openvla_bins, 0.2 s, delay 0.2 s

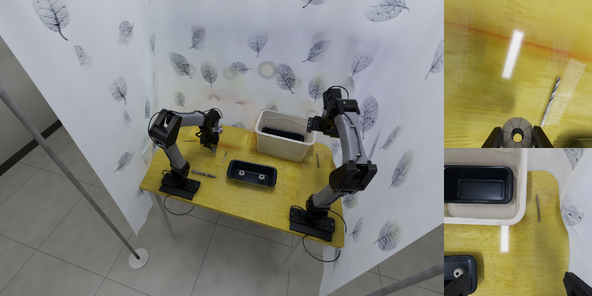R 442 -69 1008, 13 29 95, 96 21 -20, 92. L -49 -8 1276, 21 56 80, 98 -14 -16, 32. Camera 998, 0 -68 -73

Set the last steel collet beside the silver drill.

128 128 128 128 128 128 255 134 137 116 146 129 135 0
